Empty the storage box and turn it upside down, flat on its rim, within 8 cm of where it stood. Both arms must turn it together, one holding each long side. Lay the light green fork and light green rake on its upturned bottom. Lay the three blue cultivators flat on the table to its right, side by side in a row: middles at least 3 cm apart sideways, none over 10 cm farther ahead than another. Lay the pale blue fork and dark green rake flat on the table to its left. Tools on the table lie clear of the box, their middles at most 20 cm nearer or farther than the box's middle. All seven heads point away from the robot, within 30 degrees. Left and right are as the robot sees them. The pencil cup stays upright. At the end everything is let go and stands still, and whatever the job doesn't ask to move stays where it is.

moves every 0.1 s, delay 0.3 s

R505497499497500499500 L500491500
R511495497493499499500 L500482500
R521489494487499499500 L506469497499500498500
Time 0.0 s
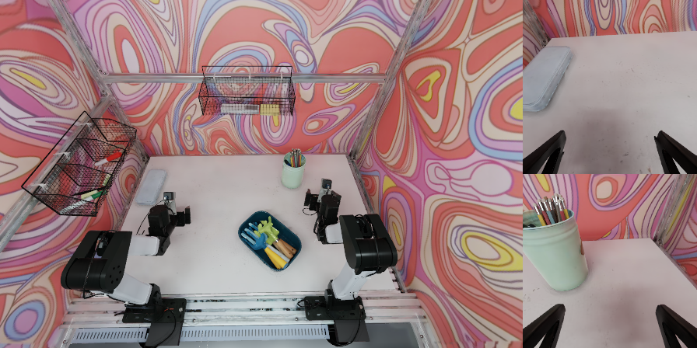C550 R568696393510530595599500490097 L413706379494548588600508502096

R529482494483498499500 L512457497499500495500
R529484494481496499500 L524463492495499491500
R526496490477494500500 L532478485490499487500
R515510487477493501500 L527496482487498488500
R508514486480493502500 L527505478484496488460
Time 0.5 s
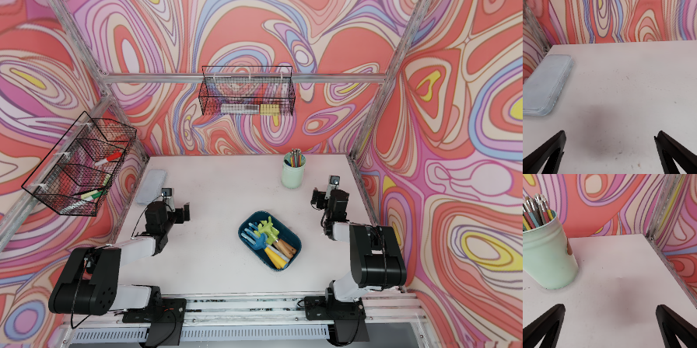C550 R576690393512538592599499487097 L416695378497546589600505501096

R503510488484494502500 L529503478484494487460
R503502492489495502500 L533497480486494487466
R501495497494496501500 L533493480488493487486
R501493499497497500500 L531494480487491487493
R498494500499497500500 L531496479487491488500
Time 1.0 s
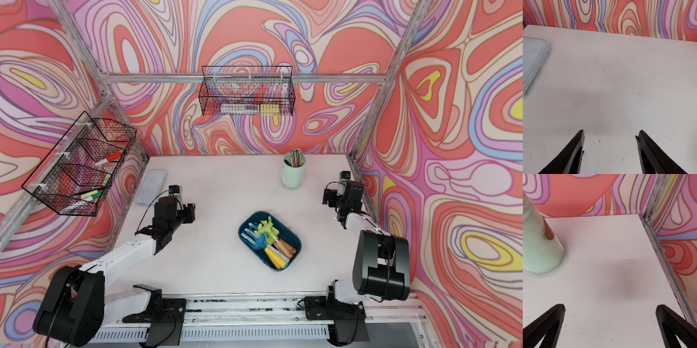C550 R585692389509558581599499490097 L431692372506558581600490499054

R498492501500497500500 L531495480487490489500
R499490502 L531497480487489490500
R499489503 L530500480487489492500
R500490503 L530500480487488493500
R500492502 L530500480487488494500
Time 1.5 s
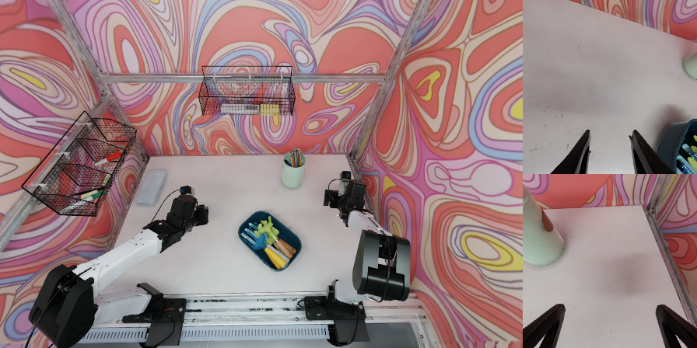C550 R585693388507562578600500492097 L446689366514567573597476504044

R500495501 L529499481487488495500
L529499481488488496500
L528499480489487498500
L528499481489487499500
L528499481490487500500
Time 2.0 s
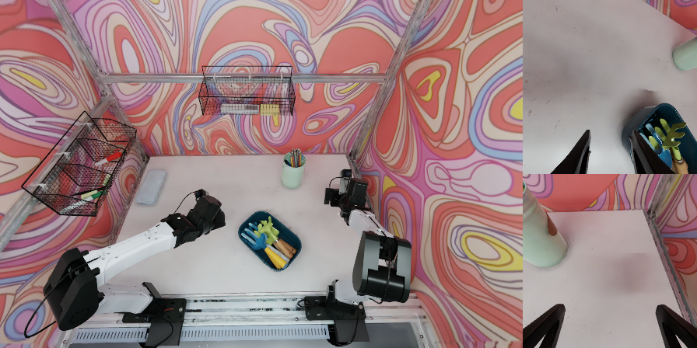C550 R585691389505561579600499494097 L464689357517577561593466517044

L527499481491487500500
L526500481491487501500
L526500481492487502500
L526500482493487503500
L525500482493488504500
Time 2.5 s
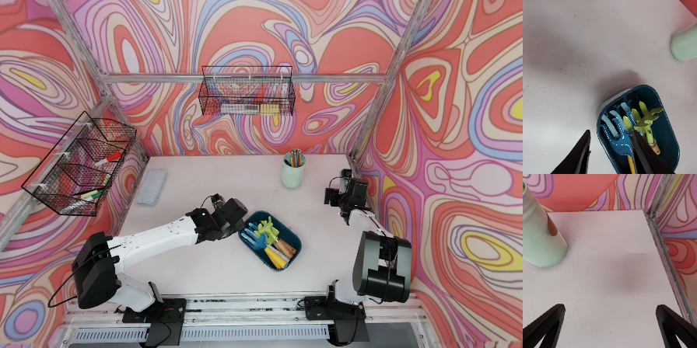C550 R585691389505561579600499494097 L481688350516584552589465530044

L525501481494488505500
L524501481495487506500
L523502481496488506500
L523502481497488507500
L522503482498488507500
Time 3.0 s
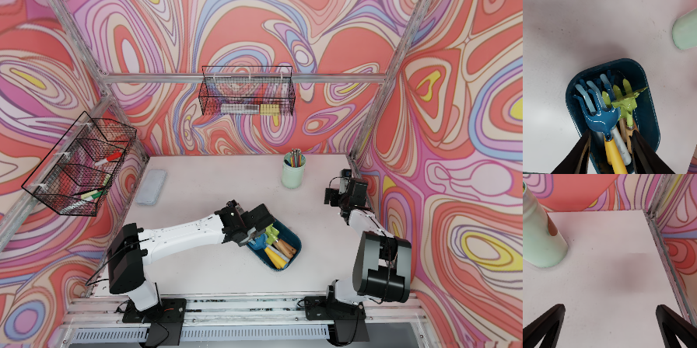C550 R585691389505561579600499494097 L498687343513588546584466542044

L521503483498488508500
L517504483499489509500
L511504486500490509500
L504504488501492509500
L499503491501493510500
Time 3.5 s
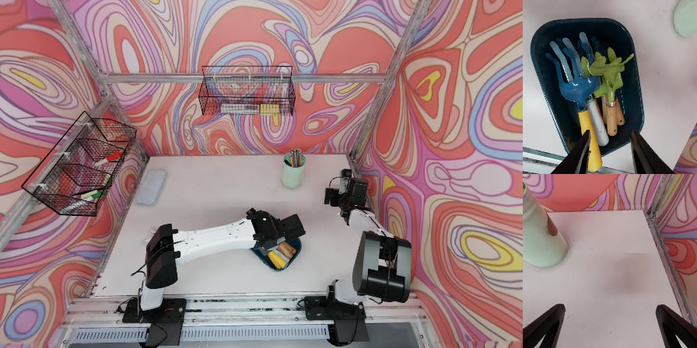C550 R585690389505561579600499494097 L515687336509590543579468552044

L497503493501494509500
L493503497501495509500
L490504496501496509500
L491504497501497509500
L494503497502498509500
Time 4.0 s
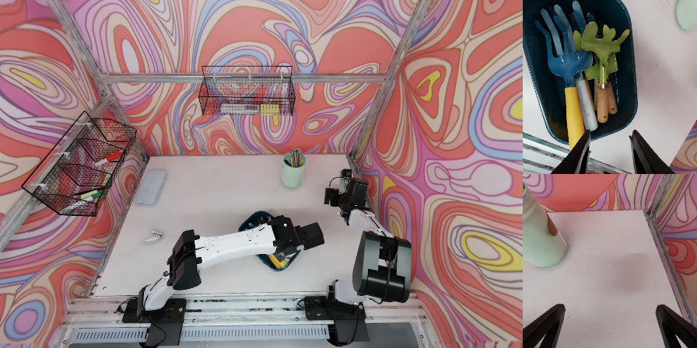C550 R585690389505561579600499494097 L524688332505590542575469558044

L496504496502498508500
L495504495502498509500
L493504496502498509500
L491504497502498509500
L487504499502499509500
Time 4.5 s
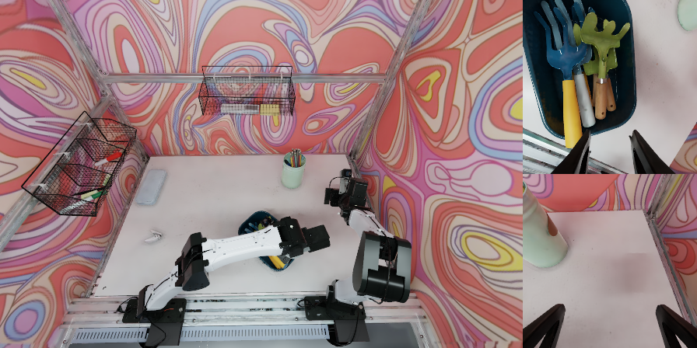C550 R585690389505561579600499494097 L526688331503591542574470560044

L486504500501499508500
L487503501502500508500
L487503501502500508500
L487503500502500508500
L489503500501500507500
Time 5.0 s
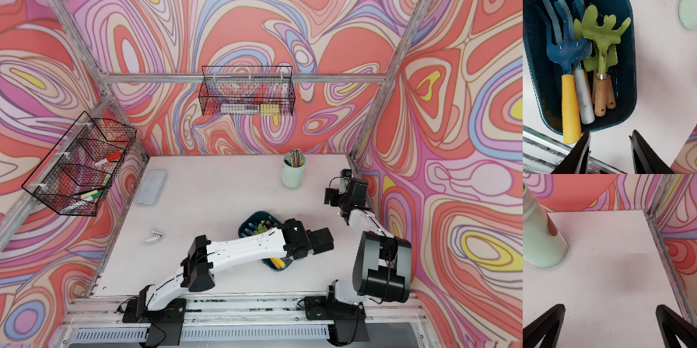C550 R585690389505561579600499494097 L528688329501590543574470561044

L492503500501500505500
L496502500
hold
hold
hold
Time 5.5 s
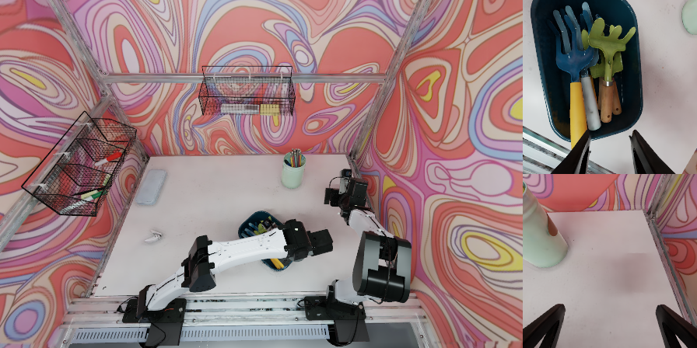C550 R585690389505561579600499494097 L525689330495590544575474561044

hold
L500508503499500499493
L500515505499500499493
L499527511500501499500
L502530516500502496500
L505516516501502494500
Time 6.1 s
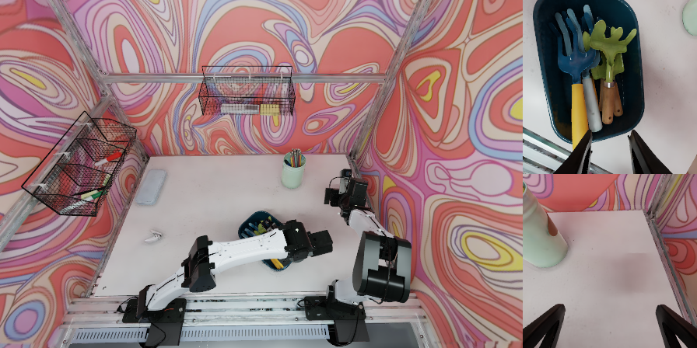C550 R585690389505561579600499494097 L524691329493590544576476561039

L507513519500501492500
L509515519500502491500
L507519518499502492500
L500500500500500500500
L500500500
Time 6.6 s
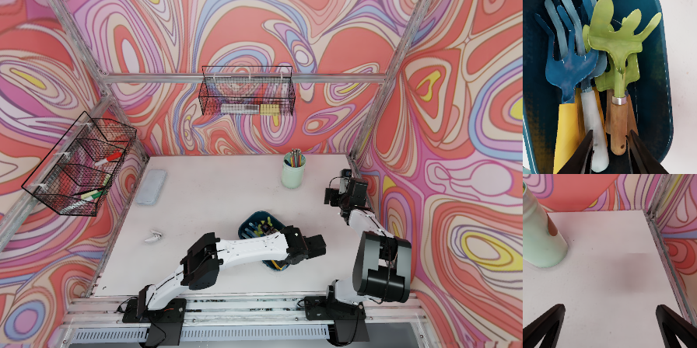C550 R585690389505561579600499494097 L522704333490589545577479560037

hold
hold
L499501502
L499500502
hold
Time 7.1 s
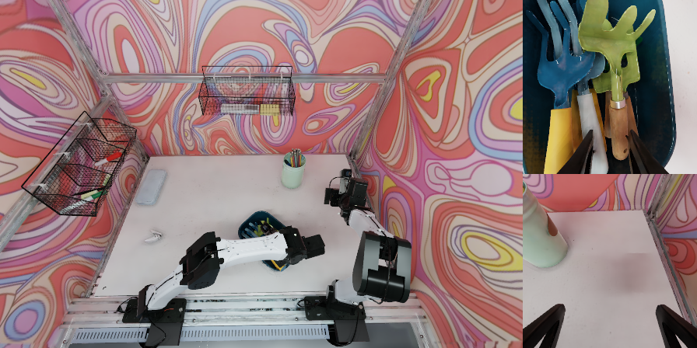C550 R585690389505561579600499494097 L522705334491589545578478559037

L501498501499500499500
L502496500499500497500
L503493501499501495500
L504491502499501494500
L505489503499500494500
L506487504499500494500
L506488504499500494500
L506488504499501494500
L505489503499501495500
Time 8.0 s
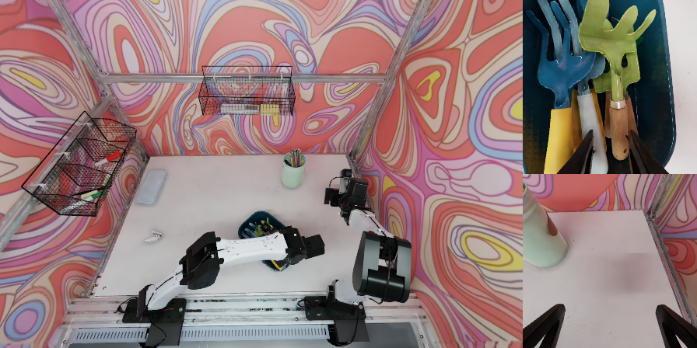C550 R585690389505561579600499494097 L522705334491589545577478559037

L505489502499501495500
L505489501499501495500
L505489501499501495500
L505489502499501495500
L504489501499501496500
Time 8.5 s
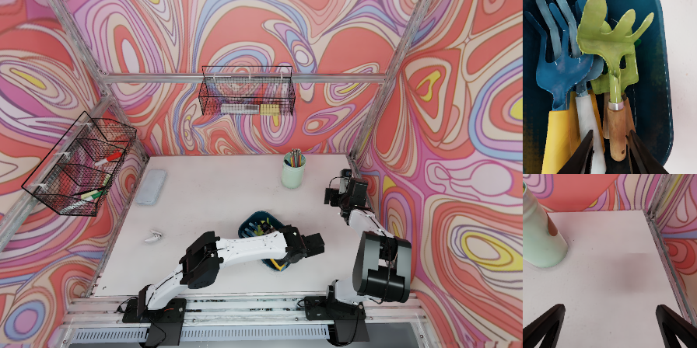C550 R585690389505561579600499494097 L522705334491589545577478560037

L503490501500500497500
L502493500
L501497500
hold
hold
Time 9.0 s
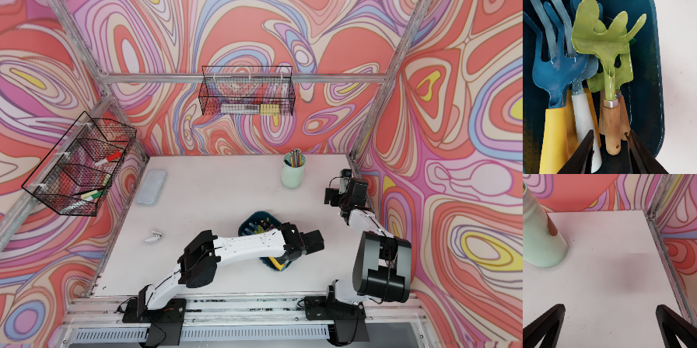C550 R585690389505561579600499494097 L523703335495590544577476559037

hold
L499502500
L499504501
L499508503
L499513506
L498518508
L496522509
L497524509
L498524508
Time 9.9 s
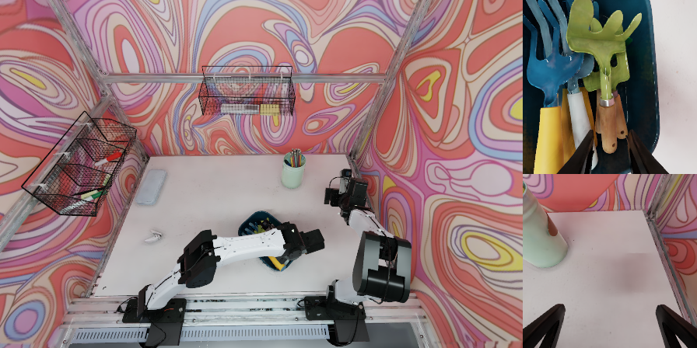C550 R585690389505561579600499494097 L524703336496590544576474559037

L499522506
L498522505
L497520503
L496519502499501503500
L496518500499501503500
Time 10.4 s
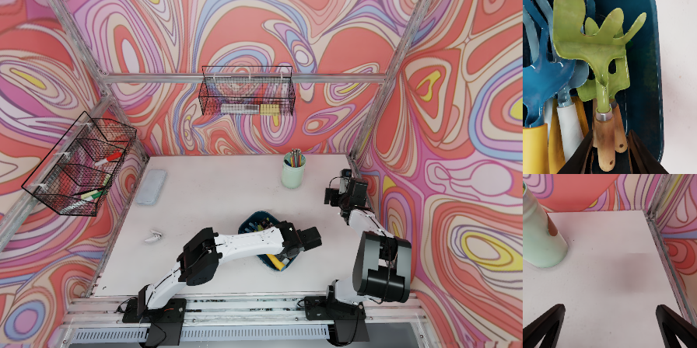C550 R585690389505561579600499494097 L524706339497589545575473560037

L495518500499501503500
L496515500499501503500
L496513500499501503500
L497511500499500503472
L497510500499500502472
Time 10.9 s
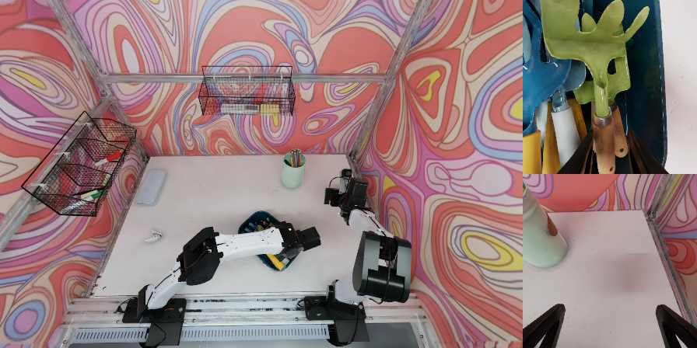C550 R585690389505561579600499494097 L524709339498589545576472559037

L497509500499500502486
L498509500500500502488
L498508500500500502488
L498507501500500502488
L498507501
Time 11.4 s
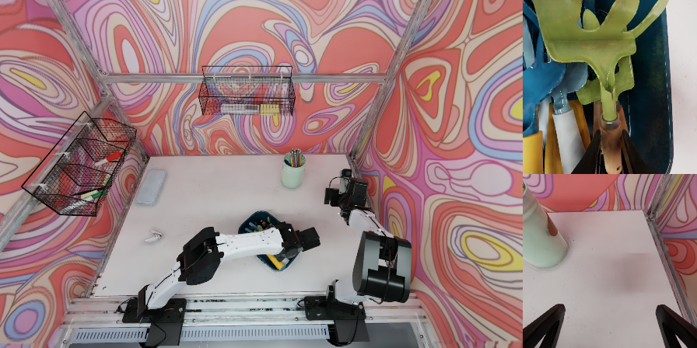C550 R585690389505561579600499494097 L523709339497590544576473559022

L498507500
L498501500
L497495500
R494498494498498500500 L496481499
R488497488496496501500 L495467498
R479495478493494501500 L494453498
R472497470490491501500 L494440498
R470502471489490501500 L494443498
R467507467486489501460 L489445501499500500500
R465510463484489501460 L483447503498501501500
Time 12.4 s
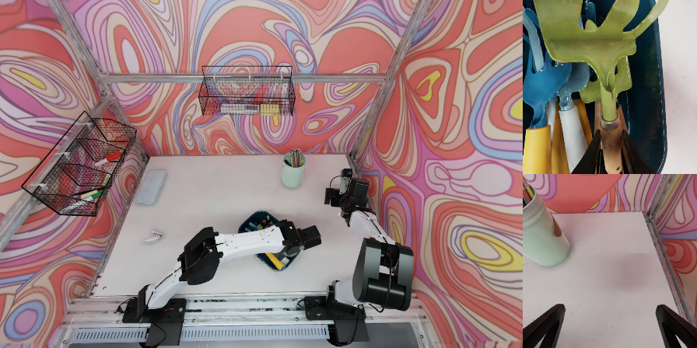C550 R584688387505561579600499494097 L523707339495590543577476559022

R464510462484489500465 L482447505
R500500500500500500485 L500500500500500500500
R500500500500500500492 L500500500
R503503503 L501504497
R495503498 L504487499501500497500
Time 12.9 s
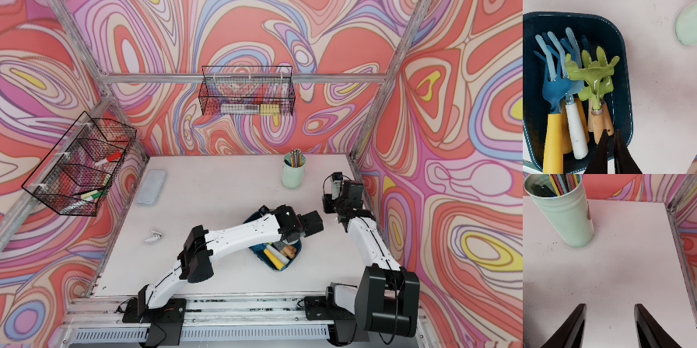C550 R571684376495568573600499507048 L522690343497590544576474559008

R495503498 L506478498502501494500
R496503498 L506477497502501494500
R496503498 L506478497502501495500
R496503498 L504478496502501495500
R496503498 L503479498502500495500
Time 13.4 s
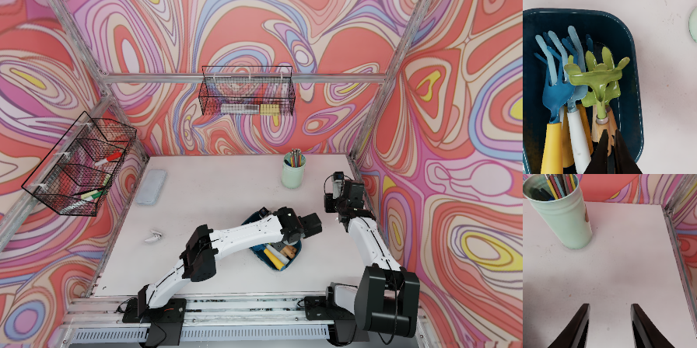C550 R573683377497567574600499505044 L521696343492590542577478560008

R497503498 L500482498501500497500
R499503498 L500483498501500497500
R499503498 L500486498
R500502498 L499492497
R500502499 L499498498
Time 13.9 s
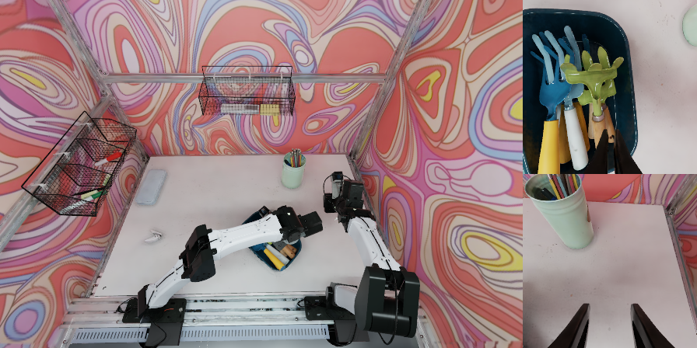C550 R572683377496567574600499506044 L522693343495590543576476560008

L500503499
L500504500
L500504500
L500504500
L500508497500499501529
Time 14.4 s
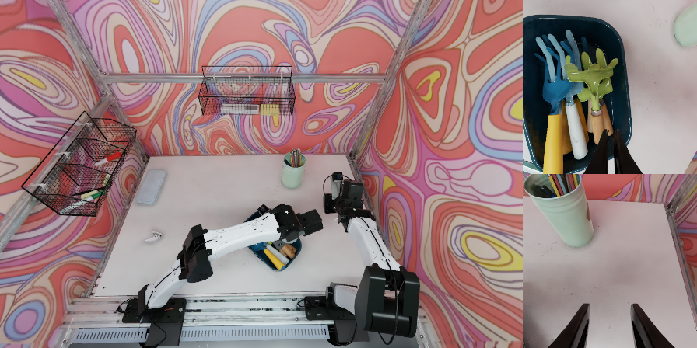C550 R572684377496568574600499506044 L522690343497590544576474559008

L499513495500498502529
L499523490500497503516
L498531487501497503500
L500536489501496503500
L502534493502496501500
L507528502503497499500
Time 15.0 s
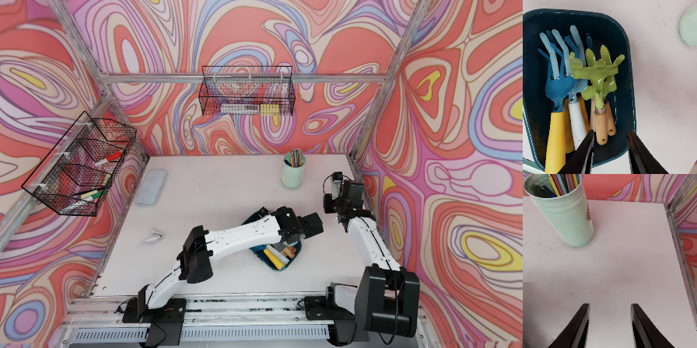C550 R572684377496568574600499506044 L521693340495590543576475561037

L506532506502498500500
L505527507
L503530507
L501532507
L500533507501499503500
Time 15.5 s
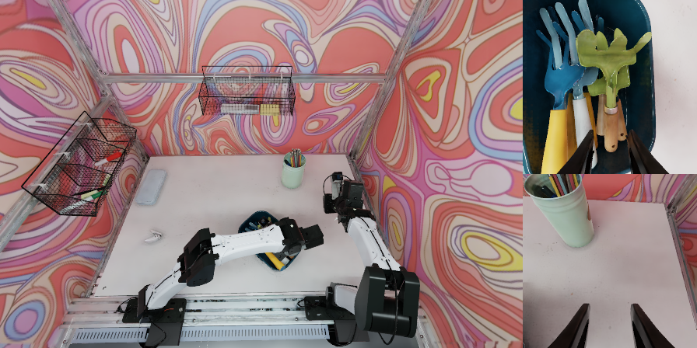C550 R572684377496568574600499506044 L522700337494590543574475562037

L500532506501499503500
L500530506501499503500
L500528506501499503500
L499527506501500503500
L497527506500500504500
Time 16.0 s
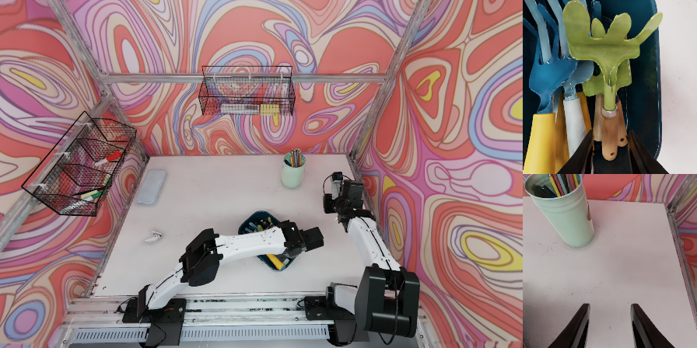C550 R572684377496568574600499506044 L524705338495590544574474562037

L497527506500499504500
L497525506500499504500
L496523506500499504500
L496520506500499504500
L496518505500499504500
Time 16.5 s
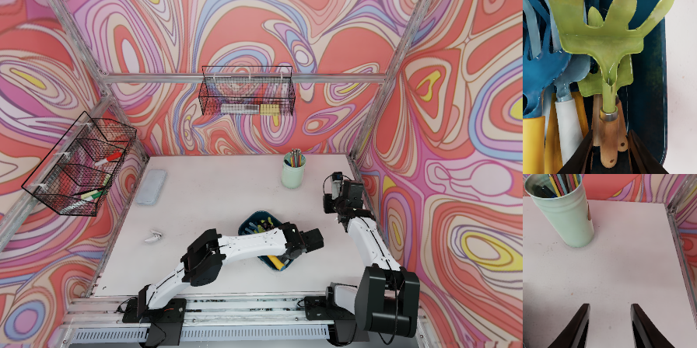C550 R572684377496568574600499506044 L525708338495590544574473562037

L496518505500499504472
L496518506500499503472
L497515505501499503486
L497514505500500502489
L497514505500500502489
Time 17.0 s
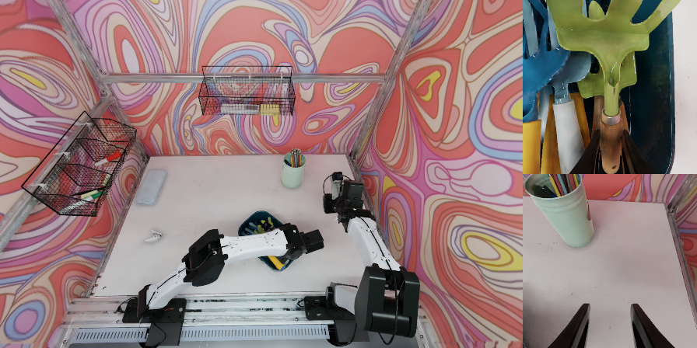C550 R572684377496568574600499506044 L525710338494590544574474562023

L497513504500500502489
L496513503
L496513502
L496513502498500503490
L496513501498500503490
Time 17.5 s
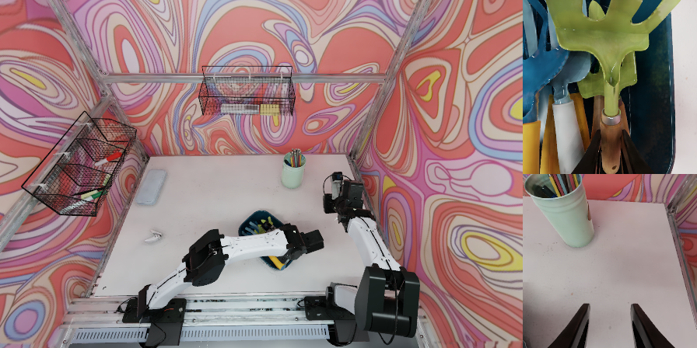C550 R572684377496568574600499506044 L525710339494589545574473562022

L496513501498500503490
L496513501498500503490
L496513501498500503490
L496513501498500503490
L496513501498500503490
L496513501498500503490
L496513500498500503490
L496513500498500503490
L496513500498500503490
L495509501492499504515
L494505502486498505515
L494506501484498505511
L492497495484500504500
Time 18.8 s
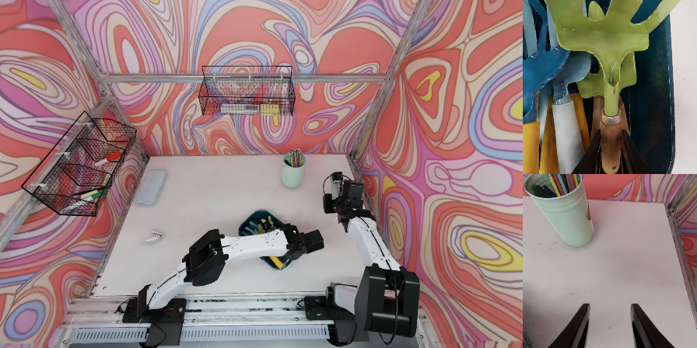C550 R572684377496568574600499506044 L525710339494589546574473562023

L500500500500500500500
L500500500
L499500499503500500500
L500500498
L500500498
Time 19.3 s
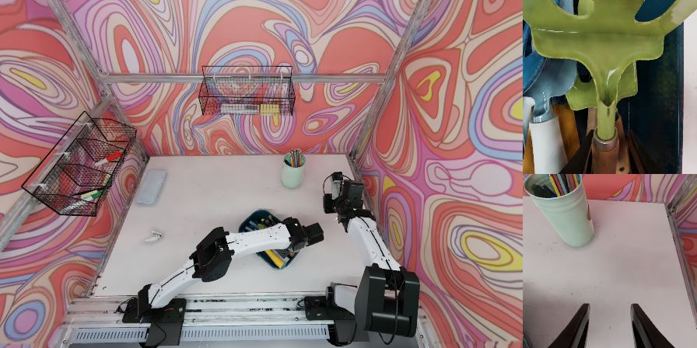C550 R572684377496568574600499506044 L525713343491590542572477565035

L500500498
L499498495498500500500
L499495493496501500500
L498495492494501500500
L498495491492501500500
L498495491491501500500
L499495491491501500500
L499495491493502500500
L499494491494502500500
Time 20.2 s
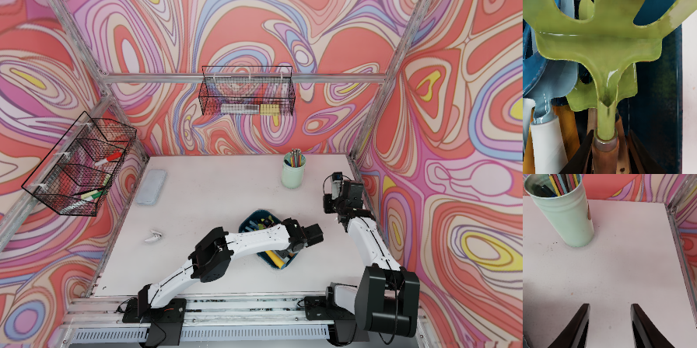C550 R572684377496568574600499506044 L525713343491590542572477565035

L499494491495502500500
L499494491495502500500
L499494492496502500500
L500493494
L501493497499501499474
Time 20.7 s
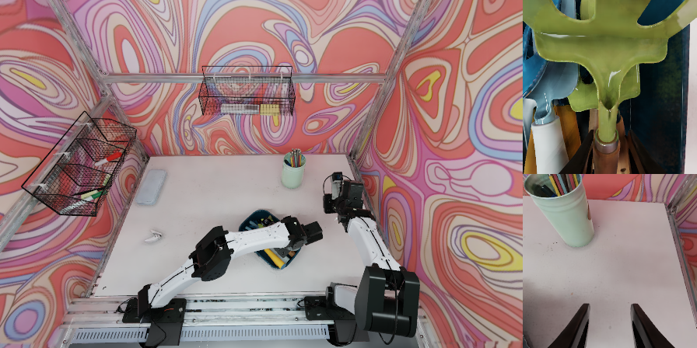C550 R572684377496568574600499506044 L524714343491592538572480567035

L501493497499501499474
L499495497499501500486
L499495497500500500487
L498495498500500500487
L498495499
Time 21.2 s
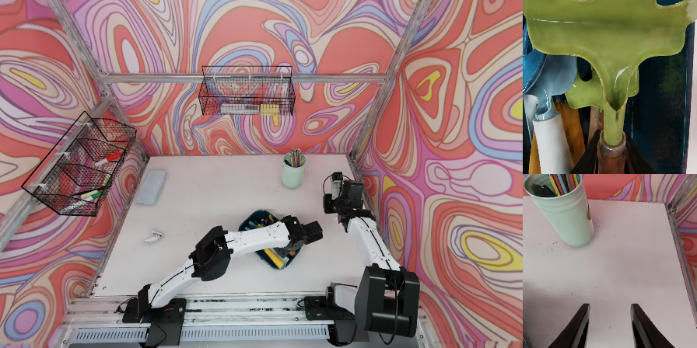C550 R572684377496568574600499506044 L525714342491593536573481566023

L498496499
L498496500
L499496500
L499496501
L500497502
L500497503
L501498503
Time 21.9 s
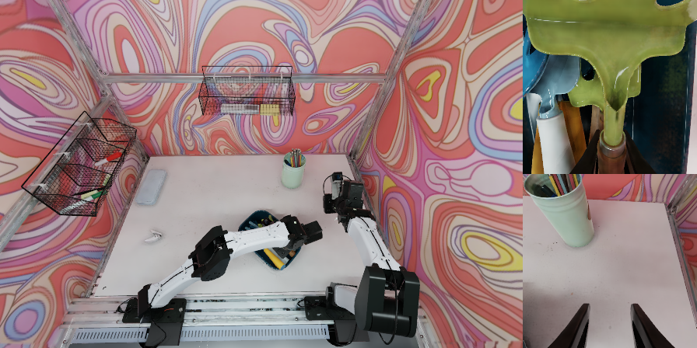C550 R572684377496568574600499506044 L524713341491594534573483566023

L501499502
L502499503
L502499503
L503499503
L503499503
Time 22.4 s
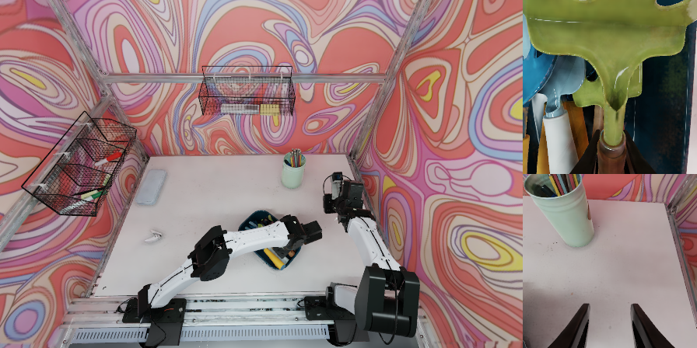C550 R572684377496568574600499506044 L524713341490594534573483566023

L503499503
L503499503
L503500502
L503500502
L503500501
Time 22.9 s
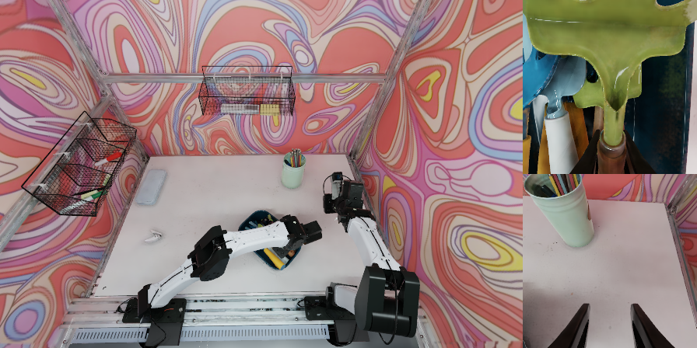C550 R572684377496568574600499506044 L523713341490593535573483566023

L503494500
L502488500
L500475499
L496466496
R495498495498498500500 L492458495500500500490
R490497490497496500500 L488453495500501499490
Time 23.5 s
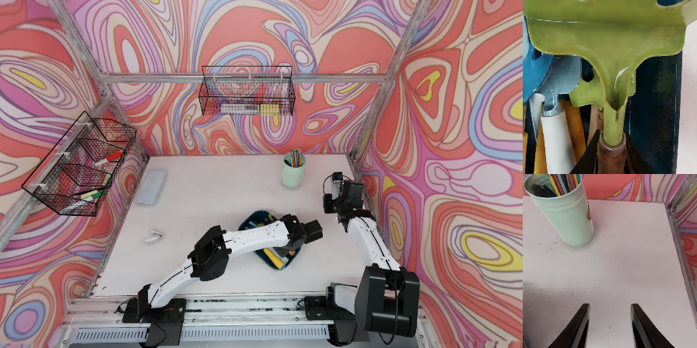C550 R572684377496568574600499506044 L525711342492593536573481566023

R489497489496496500500 L488459494
R480493481494493499500 L486457500500502498490
R474490475493490498500 L485458505500503497490
R475488474493490498500 L484464506500503498490
R474487472492490497500 L479468513498505500490
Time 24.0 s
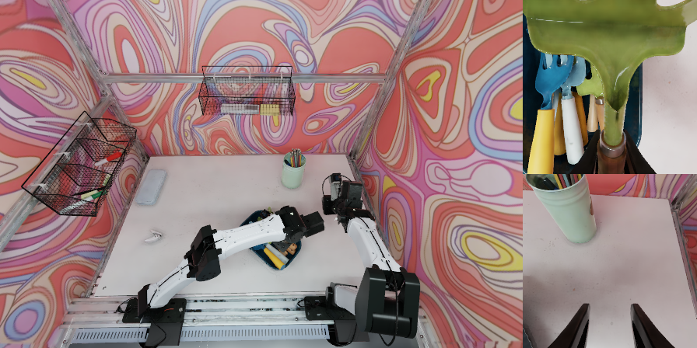C550 R571685375495570571600499508044 L524696342496593537572477566023

R473489469491489496500 L475473519497507501490
R473491468490489496500 L475478520496508502490
R474492465490489494500 L473482523494510502490
R474493463490490493500 L472486523493511503490
R476494465491490492500 L475490521492512503490
